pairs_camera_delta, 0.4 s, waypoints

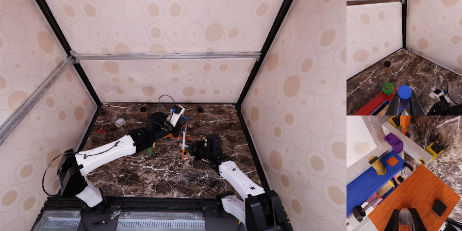R 83 171 830, -65 -10 75, -6 99 9, 15. L 50 24 725, 74 -32 60, 65 58 -49, 16. Camera 885, -1 -64 -77

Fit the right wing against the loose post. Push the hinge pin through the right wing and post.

R: rotation rx=+0.0 ry=+0.1 rz=+0.0 grip=-15 | L: position x=+1 y=+9 z=+12 rotation rx=+0.1 ry=+0.1 rz=+0.1 grip=-16
